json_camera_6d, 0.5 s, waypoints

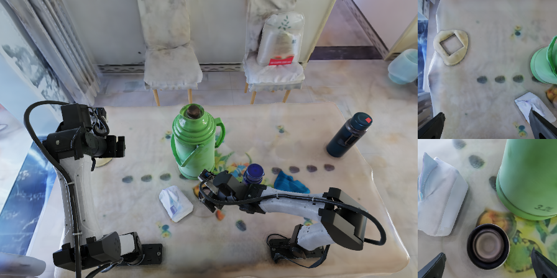R 2 203 915, -56 7 83, 57 -69 44, 91. L -325 28 758, -5 7 100, 100 -2 5, 92. Camera 970, 1 -55 -84
{"right": {"position": [0.002, 0.203, 0.915], "rotation": [-0.604, -0.719, -0.344, 0.570, -0.692, 0.444], "gripper": 0.091}, "left": {"position": [-0.325, 0.028, 0.758], "rotation": [-0.028, -0.997, 0.068, 0.998, -0.024, 0.051], "gripper": 0.092}}

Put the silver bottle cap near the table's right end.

{"right": {"position": [0.006, 0.214, 0.920], "rotation": [-0.634, -0.682, -0.365, 0.503, -0.722, 0.474], "gripper": 0.091}, "left": {"position": [-0.325, 0.028, 0.757], "rotation": [-0.027, -0.997, 0.067, 0.998, -0.024, 0.051], "gripper": 0.092}}
